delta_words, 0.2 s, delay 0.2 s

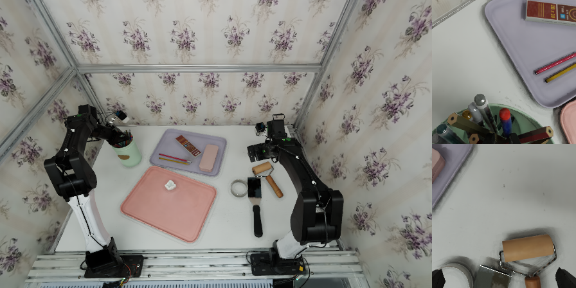R 196 692 545, -15 82 55, 96 -1 27, 84. L -430 714 650, 47 76 45, 73 -6 -68, 9. Camera 878, 1 76 65, 100 -1 0

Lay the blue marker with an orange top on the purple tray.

R tipaway 0 open 1 L right 5 down 1 away 2 tipaway 0 close 1
